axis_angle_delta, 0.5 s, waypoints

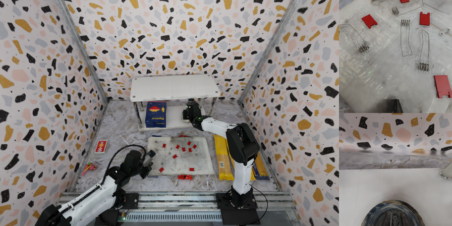R 519 -92 141, 85 6 -52, 7 -100 0, 11. L 179 147 59, 47 -55 -69, -76 -66 1, 0. Camera -127 57 864, 65 -2 -76, -1 -100 1

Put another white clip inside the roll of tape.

right position: -15.0 0.9 -0.2; rotation: 0.08 0.67 0.74 14.0; gripper: 1.9
left position: -0.1 0.1 -0.2; rotation: 0.75 0.27 0.60 0.7
